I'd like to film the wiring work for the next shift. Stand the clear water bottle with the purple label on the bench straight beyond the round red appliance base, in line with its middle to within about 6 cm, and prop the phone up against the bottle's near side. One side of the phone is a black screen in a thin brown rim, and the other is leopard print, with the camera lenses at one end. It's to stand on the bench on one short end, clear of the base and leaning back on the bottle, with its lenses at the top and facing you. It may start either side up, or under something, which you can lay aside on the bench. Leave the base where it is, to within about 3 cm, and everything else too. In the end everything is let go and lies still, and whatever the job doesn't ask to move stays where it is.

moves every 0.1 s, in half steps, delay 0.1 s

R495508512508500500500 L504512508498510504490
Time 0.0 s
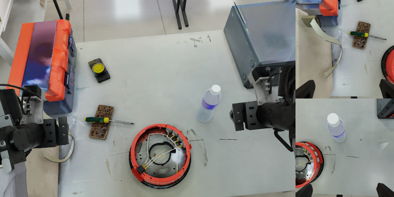C561 R565644319494588547599501511092 L430645310495587548600501508092

R487516523516502501500 L507524518496520506490
R482526539528504501500 L511540530495534512479
R476516551542506502500 L516550539493546516484
R477506563552508502500 L520554547493554518484
R479500573556512501500 L520554549493558518492
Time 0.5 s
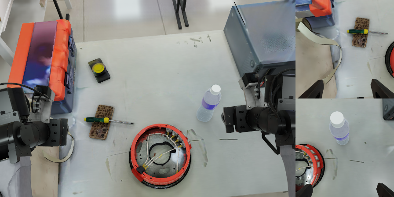C561 R561653322492585551599503512092 L431651313497589545600506494066

R481498577558512501500 L520554549495558520495
R484494579558514501500 L522554549495560518500
R490490581554514502500 L522554547495560518500
R492484582550512502500 L522554547495560518500
R499480576540510502500 L524556545493560518500
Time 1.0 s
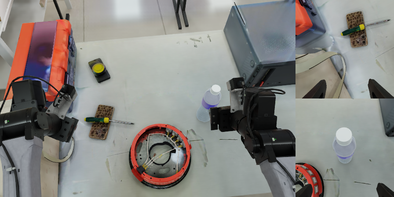C561 R556663332492572569600501510092 L434662321501592539591515462060

R503482568532510501500 L524556545493560518500
R504480552522508501500 L522556545493560518500
R504486534516506499500 L522558543491560518500
R503484520512506499500 L522560541491560518500
R505486514510506500500 L522560539491560520500
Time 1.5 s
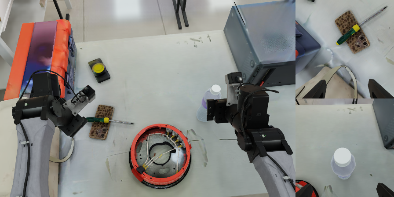C561 R556663340494563577600501508092 L438673329505594533571520432060

R504488510508506500500 L520556539493558520500
R504490510508504500500 L518554541493558520500
R504490510508504500500 L518554541493558520500
R504490510508504500500 L518552543493558520500
R504490508506504500500 L518546547493560520500
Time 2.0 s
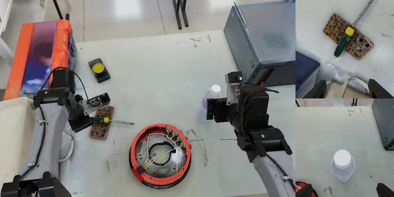C561 R556662341494563578600500507092 L441686336504597524541521411060

R504490508506504500500 L518542547495560518500
R504490508506504500500 L516546545493560518500
R504490508506504500500 L518546539491556518500
R504490508506504500500 L513532527493544514500
R504490508506504500500 L511530520493534512500
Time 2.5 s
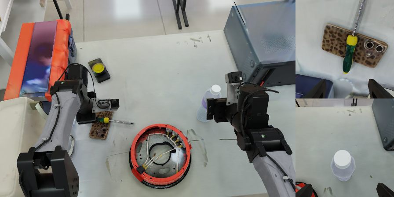C561 R556662341494562578600500507092 L445696346501598519505519402060

R504490508506504500500 L507528512492528508500
R502492506506504500500 L508530510490524506500
R502496504 L508530508490520506500
L508526504490514504500
L508522500492510502500
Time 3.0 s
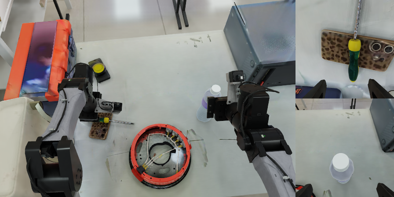C561 R556661342495561579600500506092 L445701348499599516494516402060

L506520498492508502500
L506522496490506502500
L506526494488506501500
L506524494488506501500
L506514494492506500500
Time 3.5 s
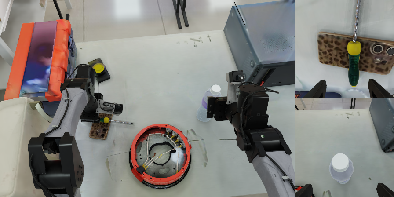C561 R556662342496560580600500505092 L445705348499599513492513401060

L506506496494504500500
L506504496494504500500
L506504494494504500500
L506504496494504500500
L506504496494504500500
L506504496494504500500
L506504496494504500500
L506504494494504500500
L506504492494504500500
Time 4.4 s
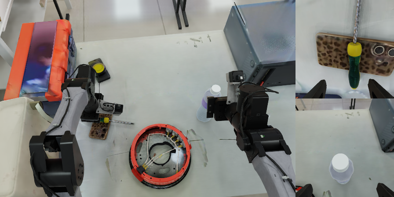C561 R556661342496560580600500505092 L445705349499599514491514401060

L505506488492504500500
L503504488492502500500
L503504488492502500500
L503504486492502500500
L503506484492502500500
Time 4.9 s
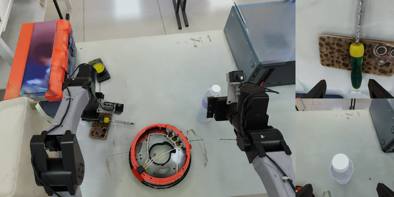C561 R556661342496560580600500505092 L445705350499599514490514401060

L503506484492502500500
L501506484492502500500
L501506484492500500500
L501506484492500500500
L501506484492500500500
L501506484492500500500
L501506484492500500500
L501506486492500500500
L501504488494500500500
L502504492
L502502496
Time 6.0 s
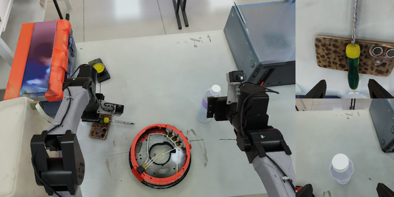C561 R556661342496560580600500505092 L446705348499599512490512401060

L502502496
R493514518498500500481 L499512488490500498500
R488526537498500500481 L499522478484498499500
R486540555498500500489 L499532478482496499500
R487552567 L499536480482494499500
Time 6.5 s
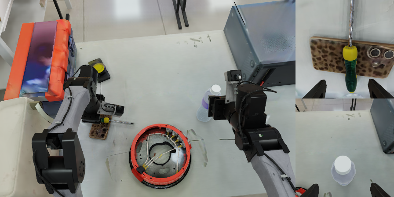C561 R554663345495560580600500506074 L446708347499600506490506401060

R493546560 L497534484484494499500
R496536552 L497534486486494499500
R502520536 L497530488488494499500
R501512524 L499528488490494498500
R503510516 L498518490492494498500
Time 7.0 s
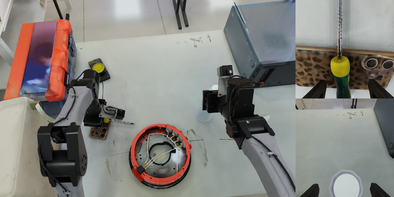C561 R553669352495560580600500506074 L446715345499600499490499401060

R503512512 L498508492494494498500
R502514510498502500460 L498504494496494498460
R502516510496502500460 L498500494498494498460
R502516510496502500460 L498500494498494498460
R502516508496500500465 L498500494498494498479
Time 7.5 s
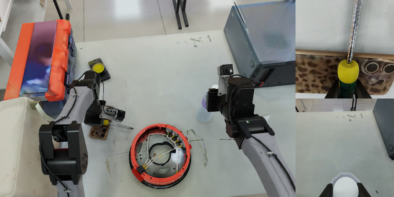C561 R553668353495559581600500506032 L446716344499600497490497401019

R502518508496500500469 L498500494498494498482
R500516508496500500469 L498500494498494498482
R500518508496500500469 L500500494498496498482
R502484508 L500478502506496500490
R502452508 L501454512516498499490
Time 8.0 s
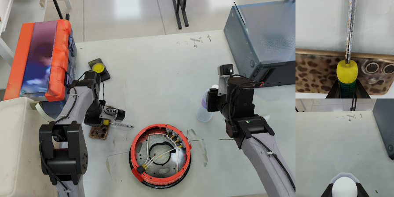C561 R553668353495559581600500506032 L446716344499600497491497400019

R489426517496498500490 L498442498522490499490
R475404529500496502490 L495428484526484499490
R472400537510496502490 L495428482528482499490
R456412552516492503490 L493436480528478499490
R445432561516490503490 L491456472524472499490
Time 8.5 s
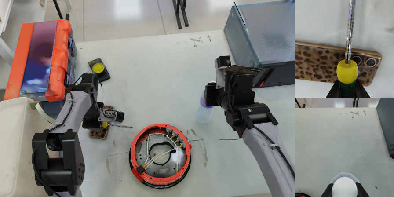C561 R550661354493565576600500509032 L446711339499600502497502400019

R433446571514488503490 L488468457520466497490
R449448562516492503490 L487470477520472499490
R449442564518492503490 L485468479522472499490
R445434569522492505490 L483468479522470499490
R432430581522490505490 L480472463522466499490
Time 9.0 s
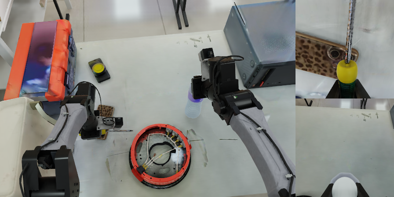C561 R539662360488567573599500517032 L445709329498600505513505401019

R439432571522492505490 L483472475520472499490
R439432571522492507490 L481474477522470499490
R439434571522490507490 L481478475522470499490
R430434581522490507490 L478484461522466499490
R441438569522490507490 L483480475520472499490
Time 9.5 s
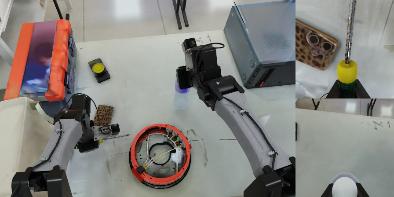C561 R525661371481566573597500525032 L443708317498600507531508405019

R437440567520490507490 L481484479520472499490
R435438567520488507490 L479488477520470499490
R424434580522486507490 L478494461520466499490
R435436565522486507490 L481490475520474499490
R435448559520486507490 L485498479512476499490
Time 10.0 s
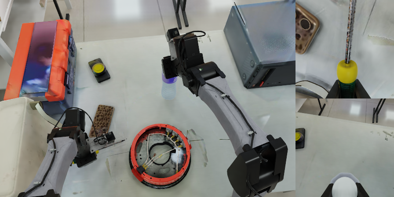C561 R515660380477565572595500530032 L441709307498600509546509411019

R433458557518484507490 L485510477502476498490
R444476553518486507490 L489528472490482496490
R458494542518488507490 L493536472482488497490
R473502527518490507490 L495540482484492497490
R479506529520492507490 L497542486488496497490
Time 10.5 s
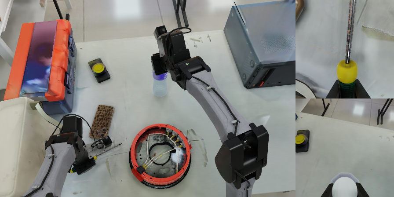C561 R507665385475566571594500534032 L439713302498600503554503416019

R481502529522492509490 L498530492
R483508525520492507490 L496528498
R487518517514492505490 L496518504506496500490
R489528513508492504490 L496512508506496500490
R490526510504492502490 L496508508506498500540
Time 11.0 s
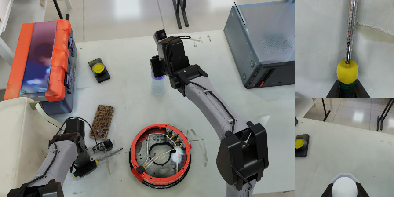C561 R506668388472558577594500534032 L439718300499600497555498417019

R490526506500492500490 L496508506504498500540
R492526504498492498490 L496508504504498500532
R492526502498492498490 L496506504
R492526502498492498490 L496506506506498502500
R492526502496492498490 L496506506
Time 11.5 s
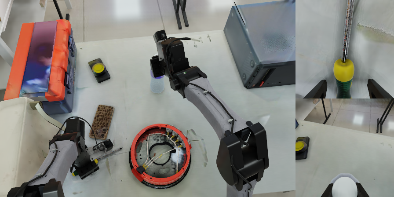C561 R506668388472556578594500534032 L439718300499600497555498417058

R492526502496492498490 L496506504
R492526502496492498540 L496504504
R492526502496492498540 L496504504
R492526502496492498540 L496504504
R492526502496492498524 L496504504
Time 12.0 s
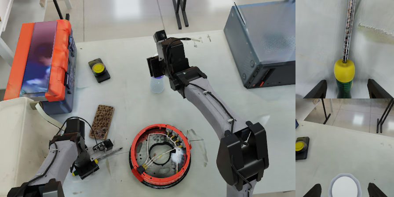C561 R505668388472556578594500534070 L439719300499600497556498417058

R494524502496492498519 L496504504
R494524502496494498509 L496502504
R496522502 L496500504
R496518502 L496498504
R498518504 L496498504
